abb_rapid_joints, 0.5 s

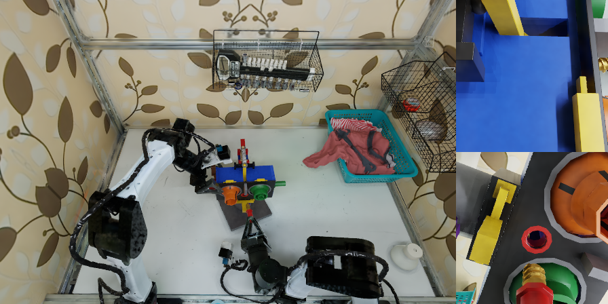R joints 78 114 29 89 70 -117, 225 -3 131, 99 14 2, -7 36 93, 15. L joints -15 103 93 -67 43 66, 338 97 196, -2 -69 -72, -100 -4 7, 89. Camera -120 54 893, 63 2 -78, 1 -100 -2
T_ROB_R: MoveAbsJ [78.4,113.9,29.4,88.6,70.1,-116.6], vmax, fine, tool0;
T_ROB_R: g_MoveTo 14.7;
T_ROB_L: MoveAbsJ [-14.6,103.5,92.9,-67.5,43.0,66.0], vmax, fine, tool0;
T_ROB_L: g_MoveTo 89.2;

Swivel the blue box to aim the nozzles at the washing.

T_ROB_R: g_MoveTo 0.0;
T_ROB_L: MoveAbsJ [-15.4,101.4,90.5,-62.1,42.6,63.5], vmax, fine, tool0;
T_ROB_L: g_MoveTo 89.7;
